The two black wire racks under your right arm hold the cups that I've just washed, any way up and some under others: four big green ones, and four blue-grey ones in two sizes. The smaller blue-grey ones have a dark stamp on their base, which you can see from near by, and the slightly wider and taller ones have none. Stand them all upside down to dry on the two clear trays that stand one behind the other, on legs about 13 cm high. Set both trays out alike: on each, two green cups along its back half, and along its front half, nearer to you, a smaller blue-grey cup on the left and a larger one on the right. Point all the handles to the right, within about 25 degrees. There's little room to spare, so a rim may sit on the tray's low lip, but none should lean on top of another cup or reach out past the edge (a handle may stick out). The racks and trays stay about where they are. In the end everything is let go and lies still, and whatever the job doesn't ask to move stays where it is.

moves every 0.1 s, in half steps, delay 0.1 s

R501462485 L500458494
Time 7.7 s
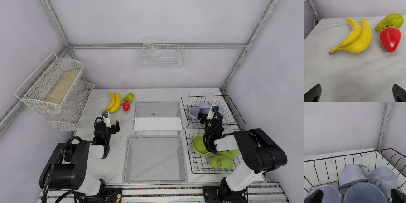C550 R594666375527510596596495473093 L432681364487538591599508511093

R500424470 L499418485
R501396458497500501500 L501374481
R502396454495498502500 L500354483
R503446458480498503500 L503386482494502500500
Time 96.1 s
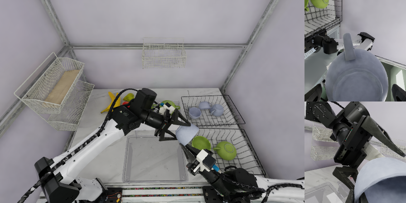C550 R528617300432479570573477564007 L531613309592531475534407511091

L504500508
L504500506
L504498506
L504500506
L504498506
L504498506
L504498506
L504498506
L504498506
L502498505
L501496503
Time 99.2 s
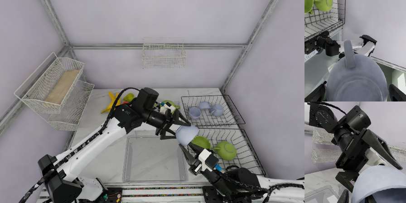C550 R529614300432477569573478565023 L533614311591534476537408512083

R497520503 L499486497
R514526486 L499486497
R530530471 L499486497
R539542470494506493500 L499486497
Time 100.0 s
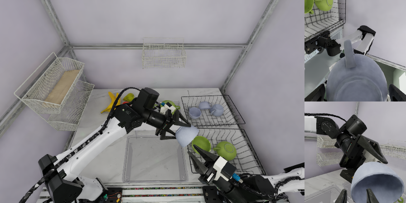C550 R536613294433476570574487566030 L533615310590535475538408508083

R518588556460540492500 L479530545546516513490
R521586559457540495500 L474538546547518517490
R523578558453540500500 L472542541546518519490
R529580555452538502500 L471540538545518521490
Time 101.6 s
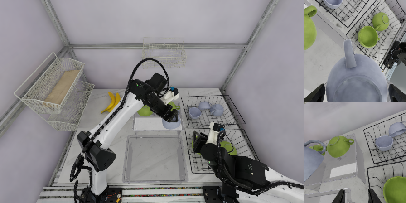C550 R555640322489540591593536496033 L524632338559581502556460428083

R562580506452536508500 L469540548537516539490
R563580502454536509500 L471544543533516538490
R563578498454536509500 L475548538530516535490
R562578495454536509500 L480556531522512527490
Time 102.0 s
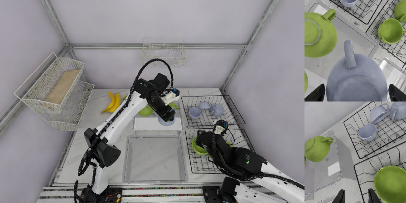C550 R564648326501559581586541469033 L520639347543589514554486417083

R561574491453538510500 L485568524516508521490
R561572486453538510500 L489554517510504514490
R560572482453538510500 L496520511511502506490
R560570477455538513500 L500486511511500498490
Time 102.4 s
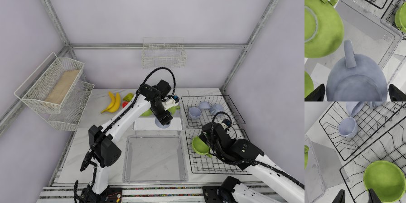C550 R572655329509573568574541446033 L518650349533593515551496414083

R557570474455540513500 L500484504510500497490
R555566471455540513500 L496486499505498498490
R554564469455540513500 L494488498
R554564464453542512500 L495488496
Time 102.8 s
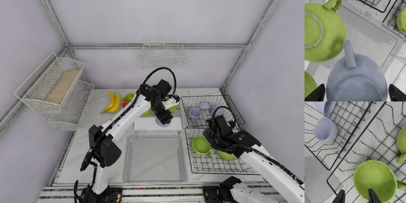C550 R579662330513584553557537427033 L519650351533593517550498413083

R551562459454542515500 L495488496
R548560456454542515500 L495490496
R548560452454542515500 L495488496
R544558450452544514500 L493488495
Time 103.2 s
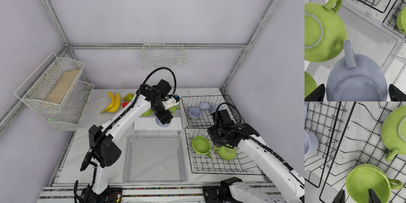C550 R586667330513592537537530412033 L519650351534593518550498413083

R541556447452544514500 L493488495
R530544449460532509500 L493488495
R526540446460530509500 L493490495
R523538444462528510500 L493488495
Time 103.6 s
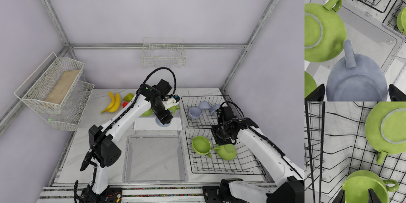C550 R591672329511597523519521404033 L519650351534593518550498413083

R526538446460530509500 L495488496
R520536446464522506500 L495484496
R516532444466520505500 L495484496
R515530444466520505500 L495484496
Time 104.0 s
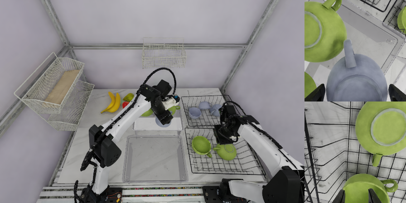C550 R594674329507599515506515401033 L519650351533593517550498413083

R519532443464524506500 L495484496
R519534443462524505500 L495484496
R515532442464522506500 L495486496
R509526441467516503500 L495488496
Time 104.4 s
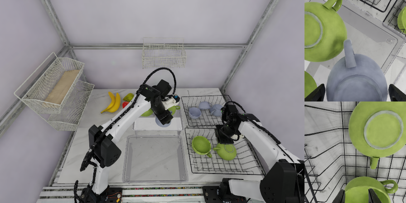C550 R596676329504599509497509400033 L519650351533593518550499413083

R506520445471510502500 L495488496
R503518446472508500500 L495488496
R505520446473506498500 L497488497
R506520445473506498500 L497488497
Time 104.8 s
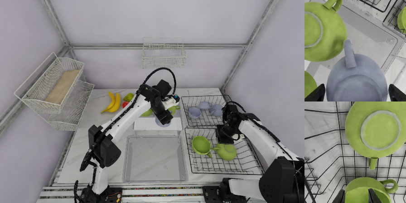C550 R596677328502600508494508400033 L518650351533593518550499413083

R506520445473506498500 L497488497
R506520445473506498500 L497488497
R506520445473506498500 L497488497
R506520445473506498500 L497488497
R504520448475506499500 L497488497
R504516455479504499500 L497488497
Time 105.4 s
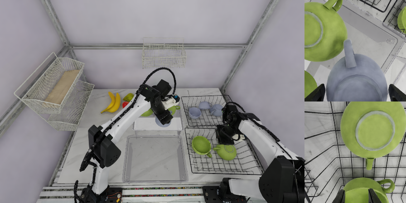C550 R596677327502600504493504400033 L518650351533593518550499413083

R502514465484502498500 L497492497
R503512469486500497500
R502512471488500498500
R503512474488500498500
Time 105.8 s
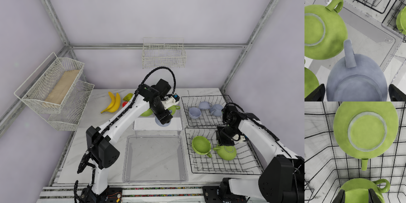C550 R597678325502600501492501400033 L518648350534592519550500414083

R503512474488500498500
R503512474488500498500
R503512474488500498500
R503512474488500498500
R503512475488500498500
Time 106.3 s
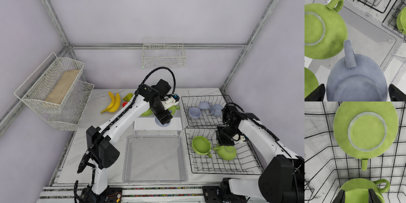C550 R597678325502600501492501400033 L518648350534592519551499414083

R502510477491500497500
R502506484494500498500
R502504488
R501502492
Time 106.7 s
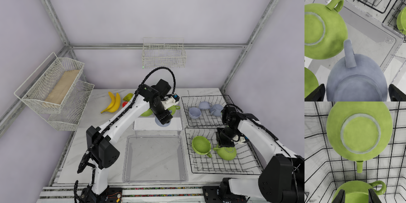C550 R597679323503600498491498400033 L518648350534592519551499414083

R501502492
R501502492
R497520490500500496500 L500506500501516498490
R492538488501498492500 L501510503501532496490
R490550492502498490500 L501514503502546494490
R490550503508498490500 L504512501501554492490
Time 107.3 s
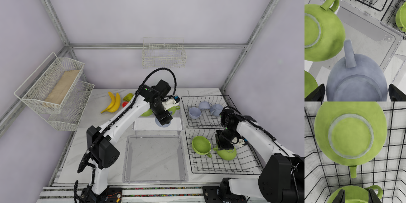C550 R597682320504600495491495401033 L518649350534592518547500412083

R498544512510498491500 L500518504501558492490
R501542513508500495500 L500524504498560493490
R503538514508500496500 L504530501496560492490
R503534514508498496500 L504534500494560493490
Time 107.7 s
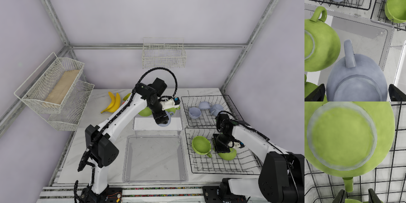C550 R596689319507600495492496400033 L518649350541590512524502403083

R502524511505498498500 L505530498491544495490
R500512511 L504526495491538495490
R501504509 L503526492491534495490
R500502504 L502522494491526495490
